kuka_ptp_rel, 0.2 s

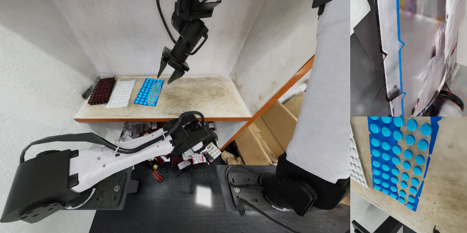R joints 25 124 98 -57 -35 24, 357 47 455, -14 57 -81, 2 -82 -58, 43. L joints -61 201 123 33 -31 -116, 340 -191 22, 76 -27 -59, 55 -22 81, 21. Camera 1 1 688, 58 1 -81, 0 -100 -1

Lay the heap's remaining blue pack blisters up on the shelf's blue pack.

R: GRIP(42.5)
L: PTP_REL {A1 0.21, A2 0.04, A3 0.34, A4 -0.20, A5 0.15, A6 0.18}
L: GRIP(22.1)
